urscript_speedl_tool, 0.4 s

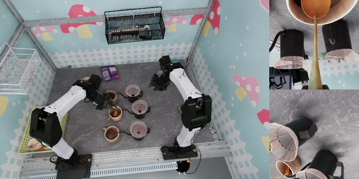R 99 753 508, -42 89 15, 85 45 -29, 39. L -137 769 378, 68 72 -15, 30 -9 95, 16. Camera 933, -2 84 55, 100 2 0

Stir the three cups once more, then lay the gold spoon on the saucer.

speedl(in_tool([0.000, 0.000, 0.000, 0.00, 0.00, 0.00]), a=5) # right
rq_move(147) # right
speedl(in_tool([0.008, -0.001, 0.008, 0.00, 0.00, 0.00]), a=5) # left
rq_move(255) # left
